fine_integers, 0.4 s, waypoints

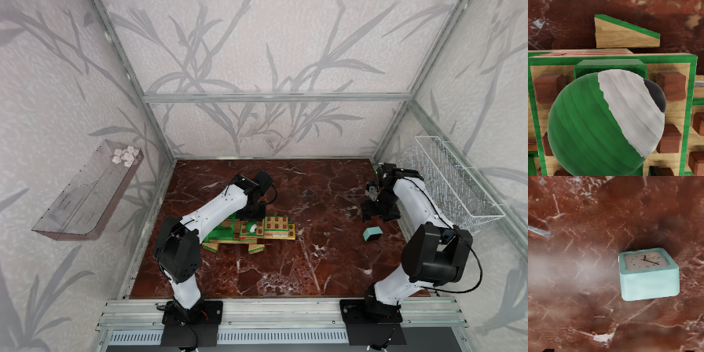R 280 -363 146, -4 -5 -100, 1 -100 5, 73. L 298 101 137, 16 -2 -99, -6 -100 1, 37. Camera -116 56 886, 64 0 -77, -1 -100 -1
27963,-36284,14559,30893,184,-635,7281,29763,10141,13742,31149,-873,2531,3670

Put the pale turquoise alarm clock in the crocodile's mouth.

28926,-39362,8439,30354,1940,-6657,8544,29409,10255,17293,31325,-788,2311,3603
